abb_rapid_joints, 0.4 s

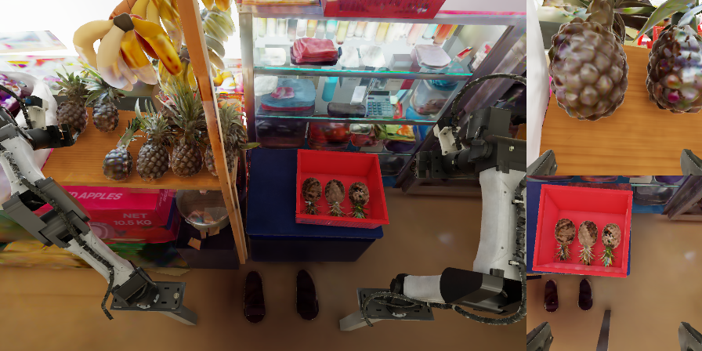R joints -12 77 98 -82 -6 -12, 283 -412 939, 49 1 -87, 3 -100 1, 93. L joints 45 111 109 -46 34 27, 424 660 886, 79 -2 -62, 4 -100 8, 92. Camera -154 16 1555, 55 2 -84, 3 -100 0
T_ROB_R: MoveAbsJ [-11.8,77.4,98.4,-82.3,-6.0,-11.9], vmax, fine, tool0;
T_ROB_R: g_MoveTo 93.2;
T_ROB_L: MoveAbsJ [44.8,111.5,109.0,-46.1,34.4,26.8], vmax, fine, tool0;
T_ROB_L: g_MoveTo 92.1;

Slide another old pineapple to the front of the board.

T_ROB_L: MoveAbsJ [44.6,116.3,112.3,-38.9,33.5,22.5], vmax, fine, tool0;
T_ROB_L: g_MoveTo 93.2;
